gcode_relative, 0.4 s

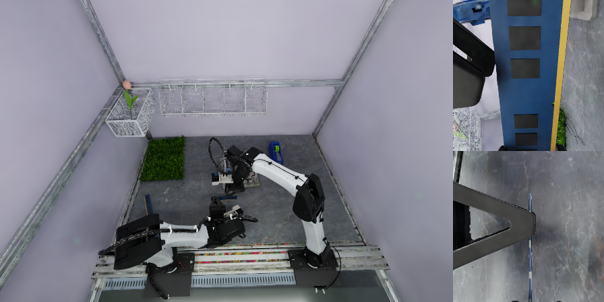R 251 55 141, -28 45 -85, 96 13 -25, 25. L 224 113 122, 96 13 -25, -27 12 -96, 29. Camera -110 73 889, 63 -2 -77, -3 -100 0

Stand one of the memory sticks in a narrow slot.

T1 G91 G1 X-2.2 Y4.8 Z-8.9 A0.0 B0.0 C0.0 S24.5
T2 G91 G1 X0.0 Y0.0 Z0.0 A0.0 B0.0 C0.0 S0.0
